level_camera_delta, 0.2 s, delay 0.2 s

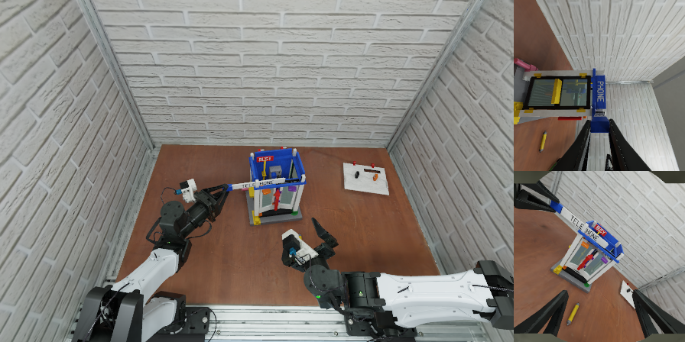R 128 650 303, -22 16 96, 75 -60 27, 88. L -96 656 443, 65 0 76, 0 -100 0, 21. Camera 897, 1 78 62, 100 -1 0

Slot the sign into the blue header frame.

R500500500500500500501 L511500508500499500488
